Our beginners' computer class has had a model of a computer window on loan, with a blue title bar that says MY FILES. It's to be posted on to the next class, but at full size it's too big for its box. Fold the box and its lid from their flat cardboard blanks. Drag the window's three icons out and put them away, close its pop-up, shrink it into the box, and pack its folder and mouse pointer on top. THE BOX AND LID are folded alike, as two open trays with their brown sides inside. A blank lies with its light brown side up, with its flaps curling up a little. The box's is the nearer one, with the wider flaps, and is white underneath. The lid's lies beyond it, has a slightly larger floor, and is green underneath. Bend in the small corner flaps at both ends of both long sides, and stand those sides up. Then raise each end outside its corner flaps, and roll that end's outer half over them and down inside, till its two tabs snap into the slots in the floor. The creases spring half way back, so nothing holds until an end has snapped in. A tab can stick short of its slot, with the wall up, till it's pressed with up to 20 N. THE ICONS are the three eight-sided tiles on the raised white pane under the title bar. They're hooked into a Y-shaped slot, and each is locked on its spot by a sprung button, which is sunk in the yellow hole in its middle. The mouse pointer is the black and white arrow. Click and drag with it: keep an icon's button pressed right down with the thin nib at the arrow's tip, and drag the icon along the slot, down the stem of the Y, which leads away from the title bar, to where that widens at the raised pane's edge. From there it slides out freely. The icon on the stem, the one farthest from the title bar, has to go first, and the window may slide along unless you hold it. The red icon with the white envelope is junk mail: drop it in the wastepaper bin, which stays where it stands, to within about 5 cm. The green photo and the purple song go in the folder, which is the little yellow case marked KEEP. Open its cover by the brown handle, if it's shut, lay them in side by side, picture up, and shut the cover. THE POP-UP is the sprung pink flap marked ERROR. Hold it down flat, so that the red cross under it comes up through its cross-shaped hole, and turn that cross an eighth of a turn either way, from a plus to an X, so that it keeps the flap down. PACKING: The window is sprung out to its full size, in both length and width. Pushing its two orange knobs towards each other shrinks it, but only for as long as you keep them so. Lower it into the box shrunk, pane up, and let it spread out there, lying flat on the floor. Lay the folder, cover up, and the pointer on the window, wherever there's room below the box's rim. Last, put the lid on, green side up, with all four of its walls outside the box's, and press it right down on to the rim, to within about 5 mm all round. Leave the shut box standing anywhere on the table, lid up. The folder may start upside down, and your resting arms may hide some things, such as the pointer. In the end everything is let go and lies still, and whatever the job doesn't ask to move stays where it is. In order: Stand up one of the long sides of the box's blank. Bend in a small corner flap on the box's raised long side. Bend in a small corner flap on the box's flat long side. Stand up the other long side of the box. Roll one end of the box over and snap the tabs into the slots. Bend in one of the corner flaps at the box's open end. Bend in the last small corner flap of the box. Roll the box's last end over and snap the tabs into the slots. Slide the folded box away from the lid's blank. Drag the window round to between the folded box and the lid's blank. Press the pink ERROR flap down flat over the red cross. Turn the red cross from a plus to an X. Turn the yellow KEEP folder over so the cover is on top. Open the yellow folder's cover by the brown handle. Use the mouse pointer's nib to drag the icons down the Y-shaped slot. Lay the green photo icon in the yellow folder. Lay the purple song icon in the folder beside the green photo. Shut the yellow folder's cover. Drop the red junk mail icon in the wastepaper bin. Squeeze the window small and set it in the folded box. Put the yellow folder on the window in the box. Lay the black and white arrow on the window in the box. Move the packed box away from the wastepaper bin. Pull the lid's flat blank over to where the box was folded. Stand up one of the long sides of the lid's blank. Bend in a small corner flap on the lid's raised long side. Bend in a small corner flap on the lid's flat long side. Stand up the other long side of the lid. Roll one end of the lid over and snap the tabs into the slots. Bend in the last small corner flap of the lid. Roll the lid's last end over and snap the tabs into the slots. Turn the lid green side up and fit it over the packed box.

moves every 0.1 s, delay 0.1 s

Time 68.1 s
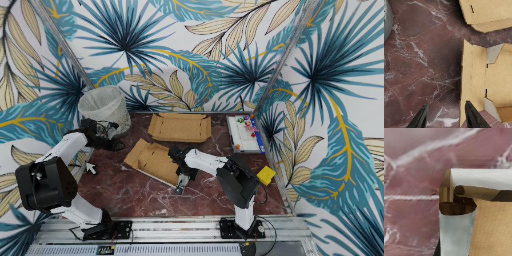C552 R496694320501600500408500540008 L403672357540584538590473465045

L500503506498502493500
L502504503498502494500
L504504501498502494500
L505504501498502494500
L505504501498502495500
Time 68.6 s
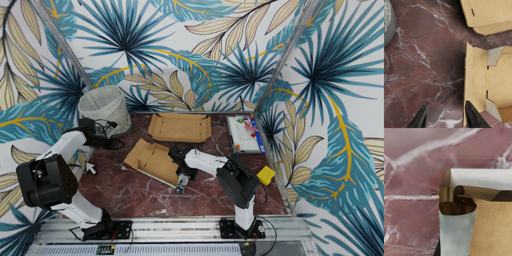C552 R496694320501600500408500540008 L402671359542583538589471465045

L504505501498502495500
L504505501498502495500
L504505501498502495500
L504505501497502495500
L504505501497501495500
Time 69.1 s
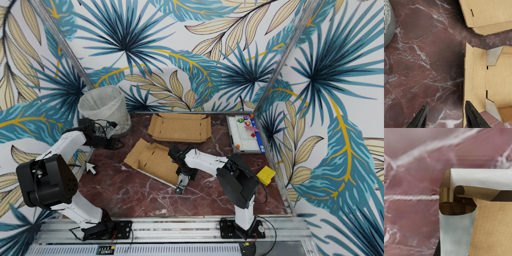C552 R496694320501600500408500540008 L402671358542582538589471464045

L504505501497501495500
L504504501498501495500
L504504501498501495500
L504504501498501495500
L504514502497501494500
R500500501 L504524503497502493500
L504532503497502493495
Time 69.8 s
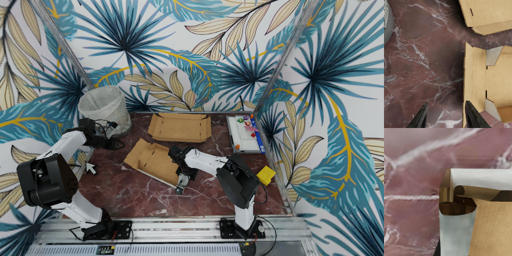C552 R496694320501600500408500540008 L402673359543582537588469465045

L504535503497502493495
L504536502497502493495
L504535504498502493500
L504535503499502493500
L504535503499502493500
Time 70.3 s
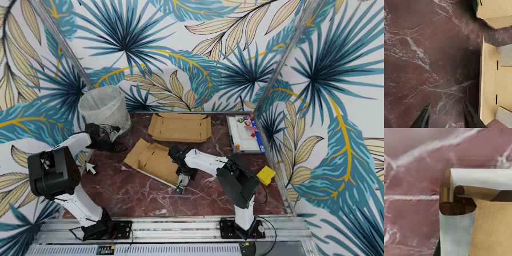C552 R496694320501600500408500540008 L402684360548581533586463465039

L510526499499501494500
L516516495500501495500
L522507492500501496500
L524501492500501497500
L526493494499501498500
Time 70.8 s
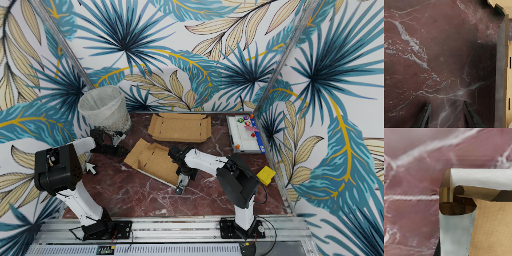C552 R496694320501600500408500540008 L405693358551580532585460465039

L524490493497501498500
L519486494496501500500
L518485491494501501500
L518484490492502501504
L518483490491502502500
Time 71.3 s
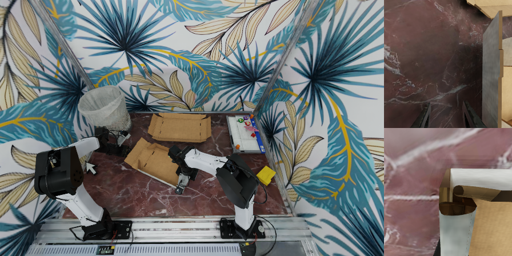C552 R496694320501600500408501540008 L412689357552581529584460463039

L518482490491502502505
L517482488491501502500
L518484487490501502500
L519486487490501503500
L520488487490502503500
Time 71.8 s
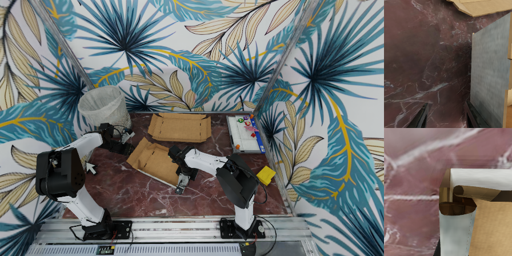C552 R496694320501600500408501540008 L419684354550584521583460462044

L521489486490502503500
L514491489492501502500
L514491488492500501500
L515492488492501501500
L516491487492501501500
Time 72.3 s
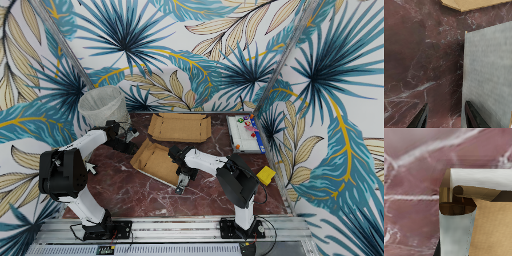C552 R496694320501600500408501540008 L424682353547587514584461463044

L514493488493501500500
L512495489494500500500
L512496489495500500500
L513497489495500500500
L514497488495501500500
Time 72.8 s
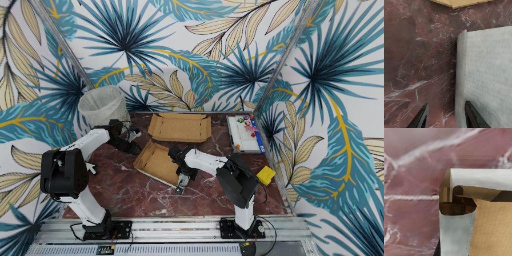C552 R496694320501600500408501540008 L427681351546588510584460463045

L513498489495500500500
L510499490495500500500
L507499491496500500500
L506499491496500500500
L505499492496500500500
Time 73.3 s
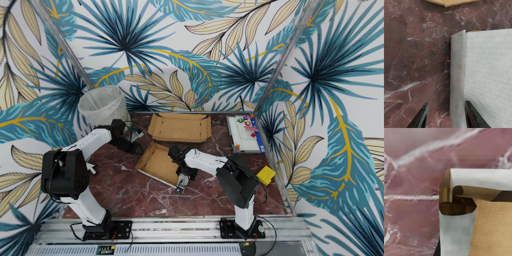C552 R496694320501600500408501540008 L430680350546588509584460463045

L505499492496500500500
L505499491496500500500
L505499491496500500500
L505499492496500500500
L505499492496500500500
L505499492496500500500
L505499491496500500500
L505499491496500500500
L504499492497500500500
L503499493497500500500
L503499493
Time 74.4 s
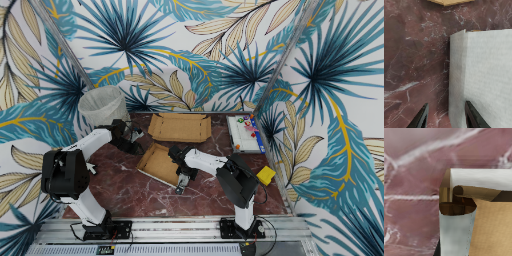C552 R496694320501600500408501540008 L430680350546588509584460463045

L503499493497500500500
L503499493497500500500
L503499493497500500500
L503499493
L503499493
L503499493
L502500495
L500500497
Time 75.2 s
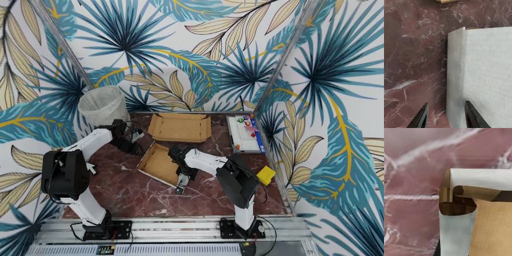C552 R496694320501600500408501540008 L431680349546589507584460464045

L500501498
L500501498
L500501498
L500501498
L500501498
L500501498
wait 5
L506501497499501500500
L512501494498501500500
L516505493
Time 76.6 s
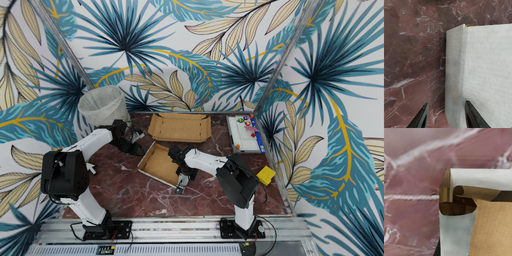C552 R496694320501600500408501540008 L432680348546589506584459464045

L516508493
L514512496500500501500
L512515499
L507513504505499508500
L502509507508498513500
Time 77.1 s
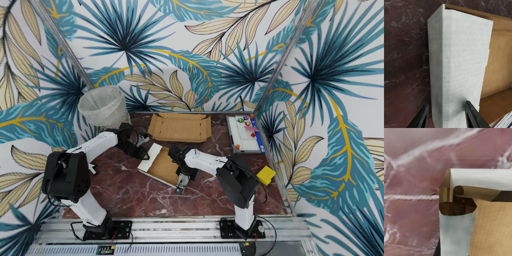C552 R496694320501600500408501540008 L438684343545589502583458464045

L499505510511498518495
L496503513513498519495
L496505513512498518492
L497506512511497516495
L498508511510497514492
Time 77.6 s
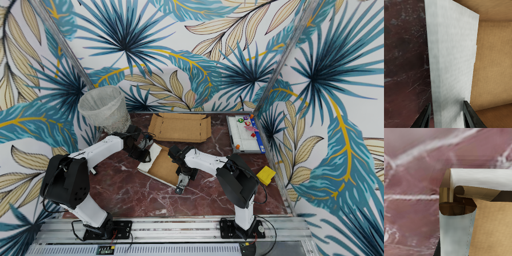C552 R496694320501600500408500540008 L439686342526596509589480460038

L498509510510497513495
L498511510508498510493
L498513510506498508495
L498513510505498506493
L499514510504499504495
